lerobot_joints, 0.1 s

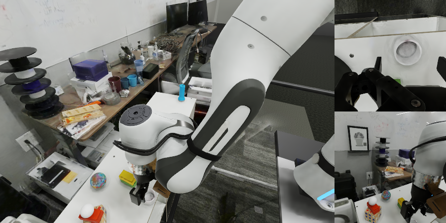R joints 26 34 0 -117 -2 151 28, 525 271 70, -1 0 -100, 0 100 0, 82. Camera 356 477 633, 33 -70 -63, -90 -43 0
{"j1.pos": 26.4, "j2.pos": 34.2, "j3.pos": 0.5, "j4.pos": -116.7, "j5.pos": -2.2, "j6.pos": 150.6, "j7.pos": 28.0, "grip.pos": 93}

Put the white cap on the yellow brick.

{"j1.pos": 26.7, "j2.pos": 37.6, "j3.pos": 0.4, "j4.pos": -115.2, "j5.pos": -2.3, "j6.pos": 152.5, "j7.pos": 28.3, "grip.pos": 93}
